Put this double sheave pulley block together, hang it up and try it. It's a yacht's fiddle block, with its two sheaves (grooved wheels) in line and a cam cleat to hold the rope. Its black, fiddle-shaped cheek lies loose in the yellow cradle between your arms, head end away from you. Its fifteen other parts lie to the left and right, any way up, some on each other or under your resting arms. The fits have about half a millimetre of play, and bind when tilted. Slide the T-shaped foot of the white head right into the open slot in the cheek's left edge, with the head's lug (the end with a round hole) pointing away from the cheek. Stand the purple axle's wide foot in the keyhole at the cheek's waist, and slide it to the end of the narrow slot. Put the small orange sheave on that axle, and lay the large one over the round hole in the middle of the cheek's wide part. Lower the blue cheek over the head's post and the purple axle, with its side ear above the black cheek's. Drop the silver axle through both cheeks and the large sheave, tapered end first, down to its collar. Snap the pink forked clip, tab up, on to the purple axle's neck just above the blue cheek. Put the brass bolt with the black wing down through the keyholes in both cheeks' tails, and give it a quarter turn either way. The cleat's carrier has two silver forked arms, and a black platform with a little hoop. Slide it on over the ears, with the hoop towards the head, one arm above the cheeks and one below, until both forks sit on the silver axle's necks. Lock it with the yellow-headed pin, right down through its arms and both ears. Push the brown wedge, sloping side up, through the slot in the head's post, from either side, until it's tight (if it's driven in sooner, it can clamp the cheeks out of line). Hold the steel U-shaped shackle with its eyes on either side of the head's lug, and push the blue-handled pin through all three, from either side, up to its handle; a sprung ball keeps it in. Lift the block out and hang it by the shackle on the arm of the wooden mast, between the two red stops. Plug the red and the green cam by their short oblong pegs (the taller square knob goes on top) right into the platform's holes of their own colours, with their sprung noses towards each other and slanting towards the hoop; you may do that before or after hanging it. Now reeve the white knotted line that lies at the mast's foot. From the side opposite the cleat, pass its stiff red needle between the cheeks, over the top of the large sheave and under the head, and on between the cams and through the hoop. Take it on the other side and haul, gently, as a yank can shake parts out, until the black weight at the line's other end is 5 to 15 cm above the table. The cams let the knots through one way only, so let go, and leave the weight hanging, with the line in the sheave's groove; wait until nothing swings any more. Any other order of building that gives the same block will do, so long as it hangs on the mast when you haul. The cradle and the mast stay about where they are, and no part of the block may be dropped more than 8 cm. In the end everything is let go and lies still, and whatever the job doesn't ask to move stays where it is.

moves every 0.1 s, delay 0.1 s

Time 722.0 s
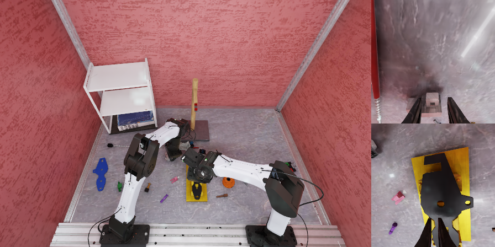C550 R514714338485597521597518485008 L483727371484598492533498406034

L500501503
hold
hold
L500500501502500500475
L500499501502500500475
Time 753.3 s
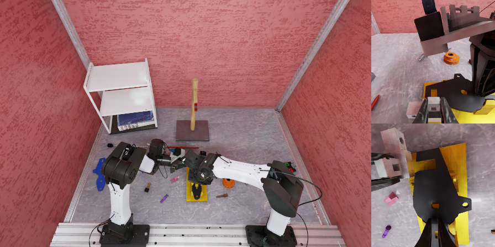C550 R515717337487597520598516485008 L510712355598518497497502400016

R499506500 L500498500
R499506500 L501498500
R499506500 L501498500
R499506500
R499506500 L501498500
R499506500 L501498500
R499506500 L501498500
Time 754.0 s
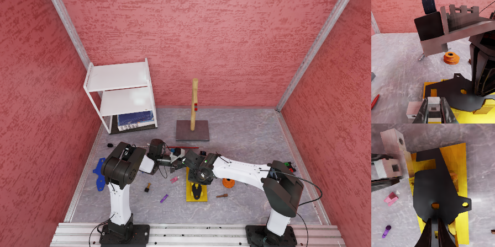C550 R515717337487597520598516485008 L510712355598519497497502400016

R499506500 L501498500
R499506500
R499506500
R499506500
R499506500
R499506500
R499506500
R499506500
R499506500
R499506500
R499506500
R499506500
R499506500
R499506500 L501499499
R499506500 L502498498500501501490
R499506500 L501498498
R499506500 L501497499499500501490
R499506500 L503497500
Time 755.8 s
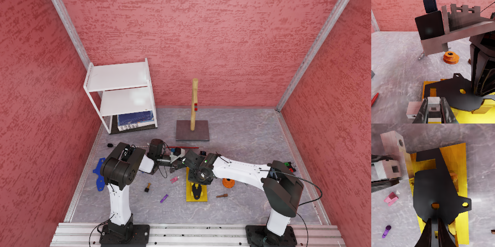C550 R515717337487597520598516485008 L509712355598520498498499400016

R499506500 L505497500
R499506500 L506493501504502498490
R499506500 L505492502505502497490
R499506500 L505492502505502497490
R499506500 L506493502505502497490
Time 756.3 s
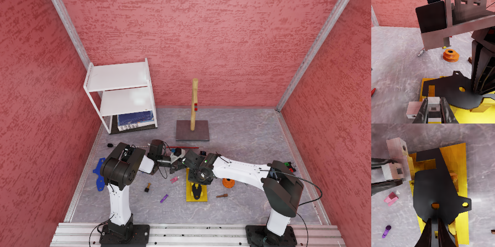C550 R515717337487597520598516485008 L509714354598522498499496400016

R499506500 L506493502505502497490
R499506500 L505492501505502497490
R499506500 L505492501505503497490
R499506500 L506492501506503497490
R499506500 L506492501506503497490
R499506500 L505492501505503497490
R499506500 L505492501505503497490
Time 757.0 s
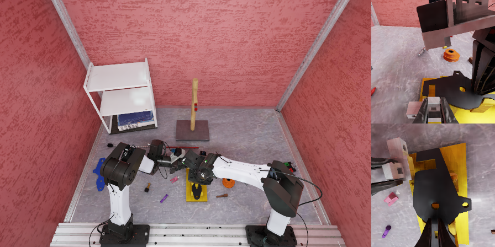C550 R515717337487597520598516485008 L509713355598522499500496400016

R499506500 L505493501504503497490
R499506500 L505494500504503497490
R499506500 L504495500503503498490
R499506500 L504495500502502498490
R499506500 L504495500502502498490
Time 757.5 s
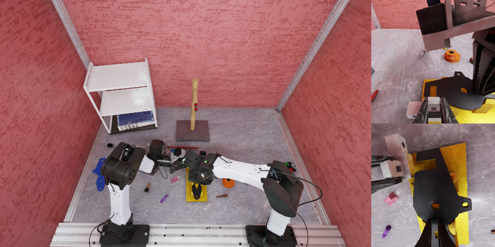C550 R515717337487597520598516485008 L509713355598521499499499400016

R499506500 L504495500502502498490
R499506500 L504495500502502499490
R499506500 L504495499
R499506500 L504495499
R499506500 L504495499
R499506500 L504495499
R499506500 L504495499
R499506500 L500495500
R499506500 L497495501500502498490
R499506500 L496495501
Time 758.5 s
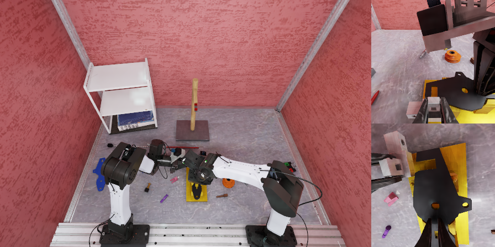C550 R515717337487597520598516485008 L509713355598521499499500400016

R499506500 L498494499
R499506500 L499494497
R499506500 L499493497
R499506500 L499491497
R499506500 L500492497
R499506500 L501492497
R499506500 L502492497
R499506500 L503492497
R499506500 L503492497
R499506500 L503492497
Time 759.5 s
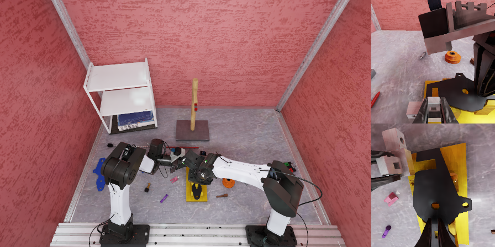C550 R515717337487597520598516485008 L510712356598520499499499400016

R499506500 L503492497
R499506500 L503492497
R499506500 L503492497
R499506500 L503492497502502499490
R499506500 L503492497502502499490
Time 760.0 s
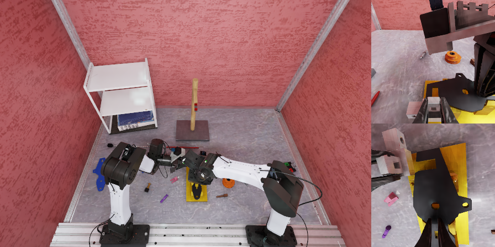C550 R515717337487597520598516485008 L510712356598520499499498400016

R499506500 L503492497502502499490
R499506500 L503492497502502499490
R499506500 L503492497502502499490
R499506500 L503492497502502499490
R499506500 L503492497502502499490
R499506500 L503492497502502499490
R499506500 L503492497502502499490
R499506500 L503492497502502499490
R499506500 L503492497502502499490
R499506500 L503492497502502499490
R499506500 L503492497502502499490
R499506500 L503492497502502499490
R499506500 L503492497502502499490
R499506500 L503492497502502499490
R499506500 L503492497502502499490
R499506500 L503492497502502499490
R499506500 L503492497502502499490
R499506500 L503492497502502499490
R499506500 L503492497502502499490
R499506500 L503492497502502499490
R499506500 L503492497502502499490
R499506500 L503492497502502499490
R499506500 L503492497502502499490
R499506500 L499493498502502498490
R499506500 L496493499502501498490
R499506500 L493493499502502498490
R499506500 L491493499502502498490
R499506500 L493491498502502498490
R499506500 L495490497
R499506500 L495495501
R499506500 L492500505
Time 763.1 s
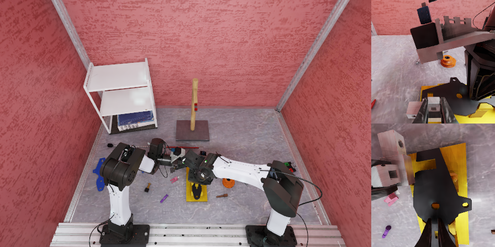C550 R515717337487597520598516485008 L511709353598517494493501400016

R499506500 L492504507499496502490
R499506500 L492505508499495502490
R499506500 L494505508498495502490
R499506500 L494506508498495502490
R499506500 L494507509498495502490
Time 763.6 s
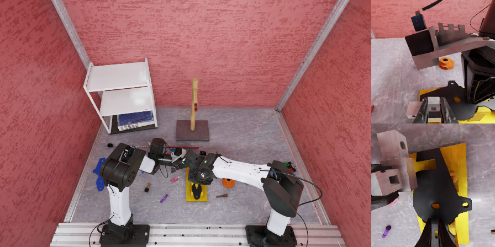C550 R515717337487597520598516485008 L512708353598516492492502400016

R499506500 L494508510498494502490
R499506500 L493509510498494503490
R499506500 L492510510497494503490
R499506500 L491511511496493503490
R499506500 L490511511496493503490
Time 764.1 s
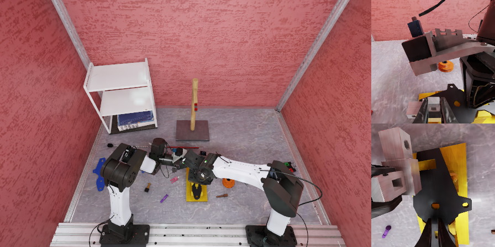C550 R515717337487597520598516485008 L513707352599515492491504400016

R499506500 L490512511497493504490
R499506500 L490513510496493504490
R499506500 L492513509496494504490
R499506500 L493511507497495503490
R499506500 L494510505497496502490
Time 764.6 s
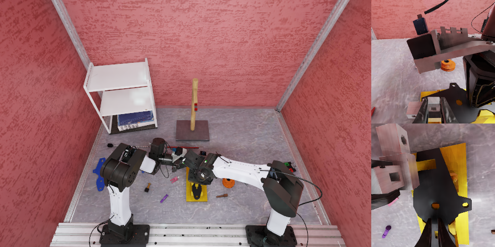C550 R515717337487597520598516485008 L512708354599516494494502400016

R499506500 L497507502
R499506500 L498505499
R499506500 L499502498
R499506500 L499501498
R499506500 L500501498
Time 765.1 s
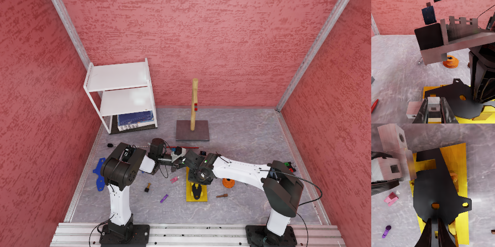C550 R515717337487597520598516485008 L511710355598518497497500400016

R499506500
R499506500
R499506500
R499506500
R499506500
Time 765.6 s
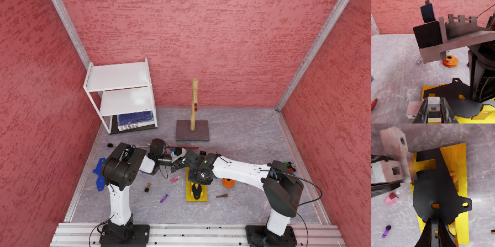C550 R515717337487597520598516485008 L511710354598518497497500400016

R499506500
R499506500 L499499500
R499506500 L498499501
R499506500 L498500501501500500490
R499506500 L497500501
R499506500 L498500500
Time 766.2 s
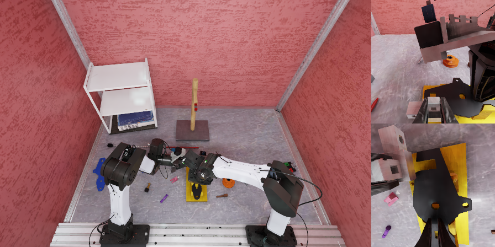C550 R515717337487597520598516485008 L511710355598518497497500400016

R499506500
R499506500 L499501500
R499506500 L499502499
R499506500 L499503499
R499506500 L499503499
R499506500 L500503499
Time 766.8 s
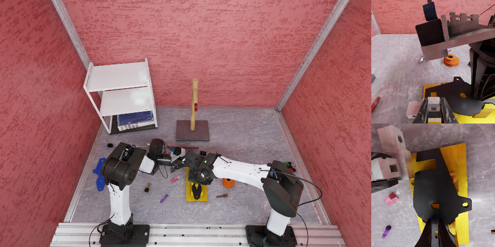C550 R515717337487597520598516485008 L510711355598518498497501400016

R499506500 L500503499
R499506500 L500503499
R499506500
R499506500 L500501500501500500490
R499506500 L500501500
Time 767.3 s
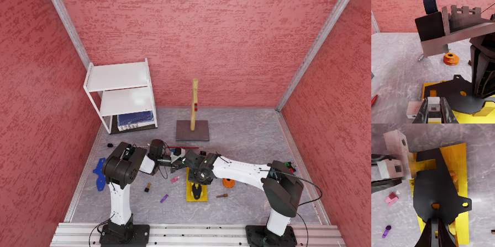C550 R515717337487597520598516485008 L510712355598518497497500400016

R499506500
R499506500
R499506500
R499506500
R499506500
R499506500
R499506500
R499506500
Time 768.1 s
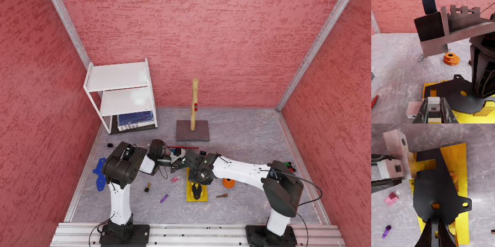C550 R515717337487597520598516485008 L510712355598518498497501400016

R499506500
R499506500
R499506500
R499506500
R499506500
R499506500 L502501498
R499506500 L504501497
R499506500 L506501497499501501490
R499506500 L506501498
R499506500 L507501498
R499506500 L508500499
R499506500 L508500499
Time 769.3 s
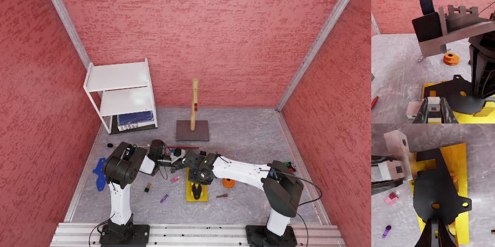C550 R515717337487597520598516485008 L511712355598518497497502400016

R499506500 L508500500
R499506500 L509500501
R499506500 L510500501
R499506500 L509500500
R499506500 L507500500
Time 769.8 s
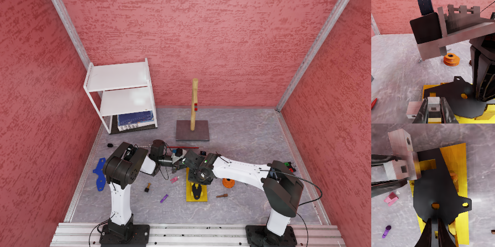C550 R515717337487597520598516485008 L512712355598518498497503400016

R499506500 L507500499
R499506500 L506500499
R499506500 L506500499
R499506500 L505500499
R499506500 L503501499
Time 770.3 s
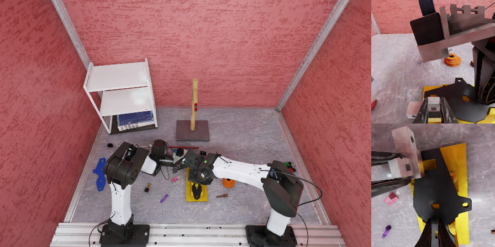C550 R515717337487597520598516485008 L513712355598519498498502400016

R499506500
R499506500
R499506500
R499506500
R499506500
